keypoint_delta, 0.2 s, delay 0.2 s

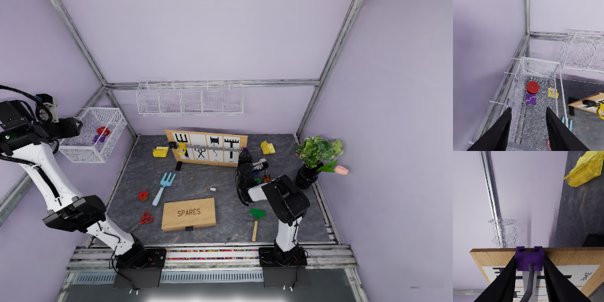R 94 711 573, 10 0 99, 0 100 0, 38. L -597 448 502, -16 50 85, 98 1 18, 50. Camera 886, -1 77 63, 100 1 0

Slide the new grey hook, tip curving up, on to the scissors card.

R488500503486504501486495501 L500500500496500499505500501
